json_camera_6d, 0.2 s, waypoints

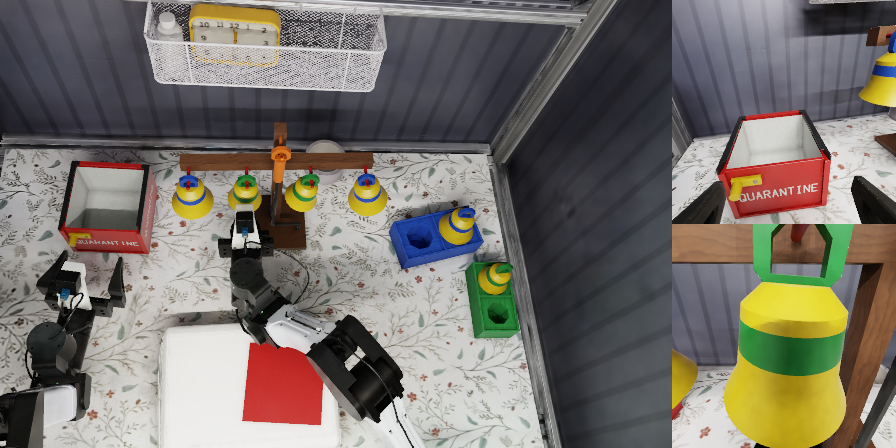R -175 -29 1168, -8 -91 41, 99 -2 14, 10. L -436 68 1075, 7 -90 44, 98 15 14, 92. Camera 1205, 12 -42 -90
{"right": {"position": [-0.175, -0.029, 1.168], "rotation": [0.115, -0.418, -0.901, 0.990, -0.022, 0.137], "gripper": 0.010}, "left": {"position": [-0.436, 0.068, 1.075], "rotation": [0.188, -0.416, -0.890, 0.979, 0.148, 0.138], "gripper": 0.092}}

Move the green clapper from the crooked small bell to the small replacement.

{"right": {"position": [-0.175, -0.029, 1.169], "rotation": [0.115, -0.418, -0.901, 0.990, -0.027, 0.138], "gripper": 0.000}, "left": {"position": [-0.436, 0.068, 1.075], "rotation": [0.189, -0.416, -0.890, 0.979, 0.150, 0.138], "gripper": 0.092}}
